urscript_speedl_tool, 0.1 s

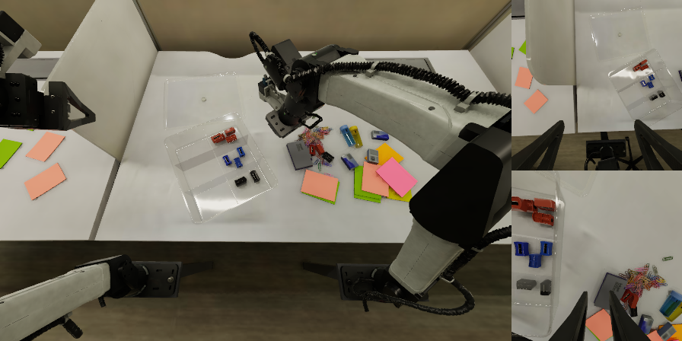R 70 447 332, -11 96 25, 81 -6 58, 29. L -340 257 222, 3 89 46, 100 -1 -4, 94. Camera 554, -1 91 41, 100 1 0

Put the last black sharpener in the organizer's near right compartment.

speedl(in_tool([-0.068, 0.045, -0.006, -0.01, -0.08, -0.07]), a=5) # right
rq_move(179) # right
speedl(in_tool([0.000, 0.000, 0.000, 0.00, 0.00, 0.00]), a=5) # left
rq_move(0) # left
